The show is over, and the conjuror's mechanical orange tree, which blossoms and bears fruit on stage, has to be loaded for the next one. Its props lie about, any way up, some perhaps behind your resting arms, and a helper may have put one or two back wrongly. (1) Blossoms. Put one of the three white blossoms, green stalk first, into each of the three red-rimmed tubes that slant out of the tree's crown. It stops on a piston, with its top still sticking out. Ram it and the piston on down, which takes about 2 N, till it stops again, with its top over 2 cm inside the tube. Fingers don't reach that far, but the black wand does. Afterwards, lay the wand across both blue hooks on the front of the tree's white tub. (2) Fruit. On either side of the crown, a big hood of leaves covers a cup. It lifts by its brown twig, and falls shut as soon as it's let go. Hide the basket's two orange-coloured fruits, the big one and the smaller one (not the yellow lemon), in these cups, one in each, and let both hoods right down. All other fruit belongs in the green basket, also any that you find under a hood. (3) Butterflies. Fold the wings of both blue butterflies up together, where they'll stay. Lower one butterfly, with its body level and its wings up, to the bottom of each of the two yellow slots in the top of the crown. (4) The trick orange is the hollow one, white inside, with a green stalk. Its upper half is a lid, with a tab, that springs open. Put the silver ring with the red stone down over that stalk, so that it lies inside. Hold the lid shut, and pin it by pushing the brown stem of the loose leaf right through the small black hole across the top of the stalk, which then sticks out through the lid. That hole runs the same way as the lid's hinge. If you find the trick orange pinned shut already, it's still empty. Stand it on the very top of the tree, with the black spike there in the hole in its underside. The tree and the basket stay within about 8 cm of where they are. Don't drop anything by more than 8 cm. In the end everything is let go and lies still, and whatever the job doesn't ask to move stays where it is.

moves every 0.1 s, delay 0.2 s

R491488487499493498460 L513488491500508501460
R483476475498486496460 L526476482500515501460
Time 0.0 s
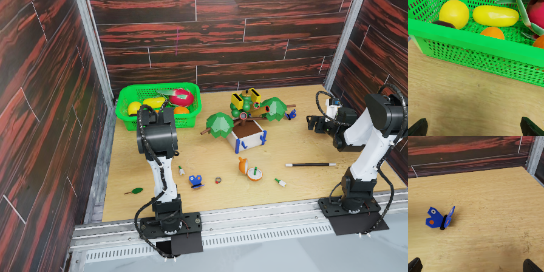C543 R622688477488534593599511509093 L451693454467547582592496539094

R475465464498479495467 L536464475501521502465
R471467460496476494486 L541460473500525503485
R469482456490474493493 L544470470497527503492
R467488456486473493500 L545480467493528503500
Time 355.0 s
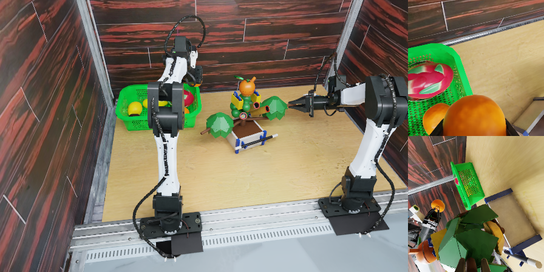C543 R588671479408528528516591463014 L495651495526567570596490474052

R500496500 L534453508521502497490
R500495500 L527457506519502497490
R500496500 L529455505519502496490
R500497500 L529453506520502496490
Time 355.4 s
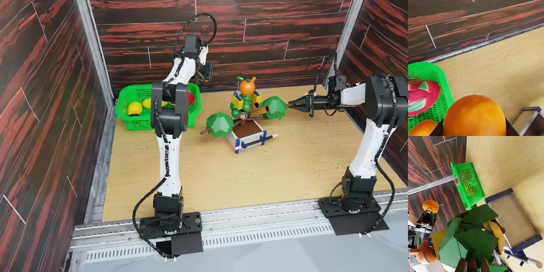C543 R588671479408528528516591463014 L505646496530559575595492469052

R500497500 L534450507521502495490
R500497500 L527454505519502496490
R500497500 L529452505519502495490
R500497500 L529449507520502495490
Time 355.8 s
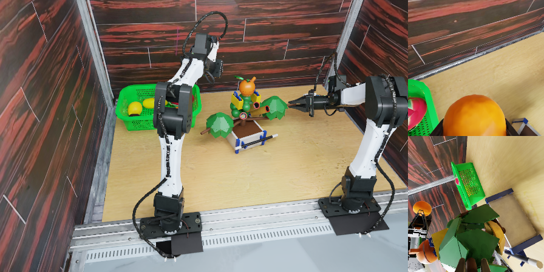C543 R588671479408528528516591463014 L516641497534551579593493465052

R500497500 L534445508522502495490
R500497500 L527449508520502495490
R500498500 L531451508520502495490
L531456510520502495490
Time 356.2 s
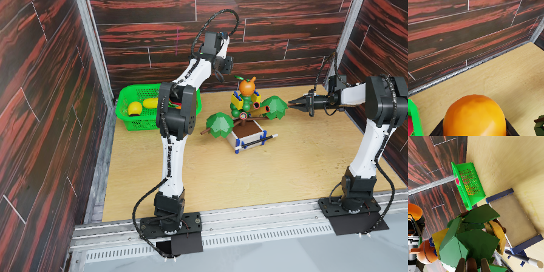C543 R588670479408527528516592463014 L526633497538542583592496460052

L536456512521503495490
L528463511518502495490
L530462510518502495490
L531459509519502495490
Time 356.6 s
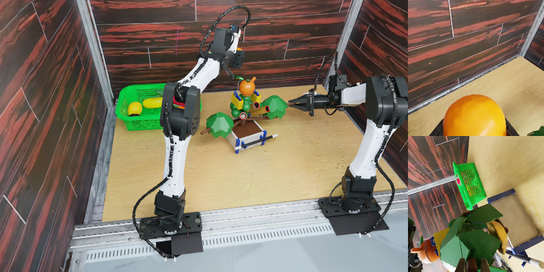C543 R588670479408527528516592464014 L536626499542531585590498456052

L537453510521503495490
L529459507518503496490
L530462503518502496490
L531464500518501496490
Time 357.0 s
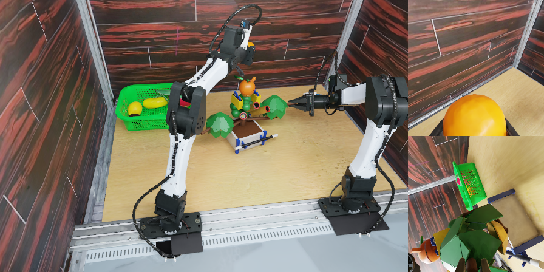C543 R588670479408527528516592464014 L547620500546521586588500453052

L537461499520501495490
L530465499517500495490
L527472491516498495490
L525477484515496495490
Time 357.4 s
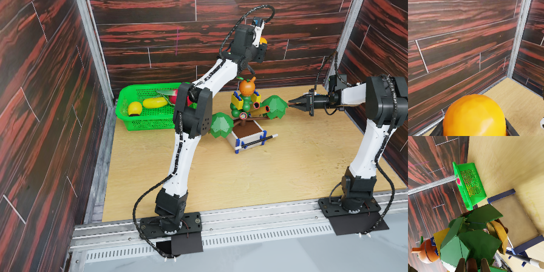C543 R588670479408527528516592464014 L558616499549513586587504450052

L527481478515494494490
L519480481512495495490
L512477476512494493490
L505475472511492492490
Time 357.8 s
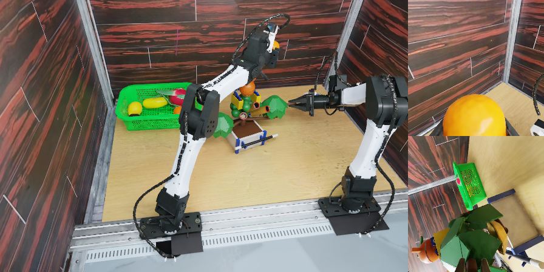C543 R588670479408527528516592464014 L569621494548510587587506452052

L503481467510490491490
L500471472510491491490
L502466468511491489490
L500467467511490488490
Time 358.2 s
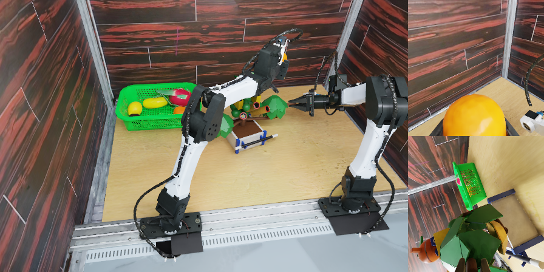C543 R588670479408527528516592464014 L575628486543510590590508456052

L500474463509489487490
L497473472508491488490
L499475471508491487490
L498477470507490487490
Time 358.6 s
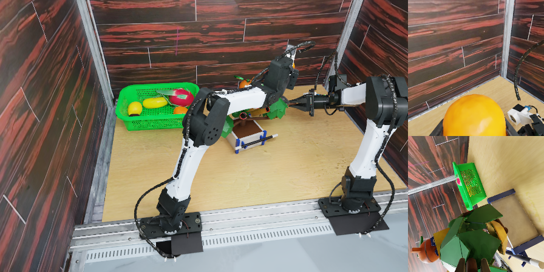C543 R588670479408527528516592464014 L580630475538508592592508462052

L499481465507488487490
L498477472506490488490
L500479470506491488490
L498483471505490487490
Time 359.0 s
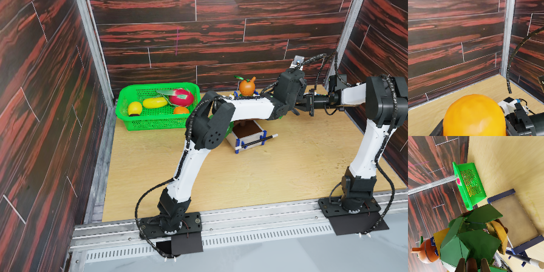C543 R588670479408527528516592464014 L584634466531506595595506468052

L499491467504489488490
L498490474504490489490
L502494472503491489490
L502500472502490490490
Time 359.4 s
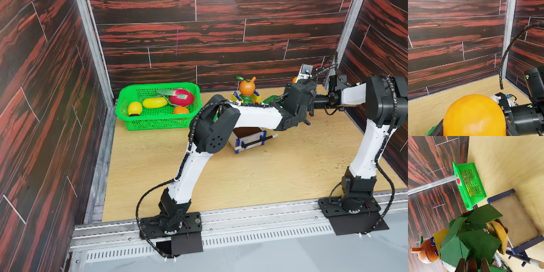C543 R588670479408527528516592464014 L588634456525503597597502475052

L505510469501489491490
L504513477501491493490
L507518474500491495490
L506517474500490494490
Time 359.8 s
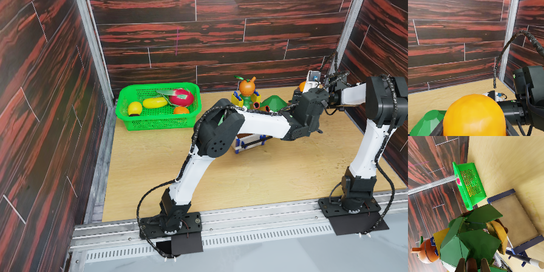C543 R588670479408527528516592464014 L591635446519500598598497481052

L507517469500489493490
L506511476500491493490
R499495501495500498500 L504513477500489493490
R499489502490500496500 L501518480500486493490
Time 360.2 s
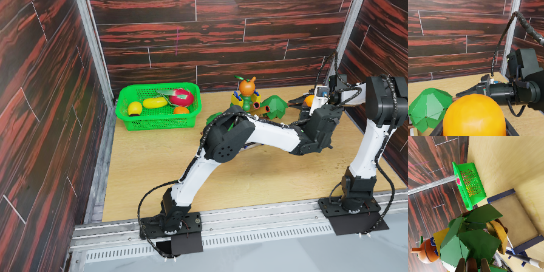C543 R588670479408527528516592464014 L596643436513501599599497487052

R498483504488500494500 L501525480500484494490
R497480506488499493500 L492532496500484497490
R497485506486499492500 L483532510499484500490
R498490505484500492500 L475529523499484501490
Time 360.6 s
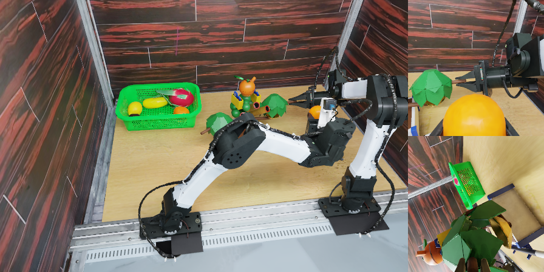C543 R587665480409533525519587454014 L598650430501501600600493499052

R499500502486500494500 L477519522500487500490
R499502502485500493500 L477518526500489501490
R498500504485500493500 L478520527500491503490
R497495508484500493500 L476524531500491504490
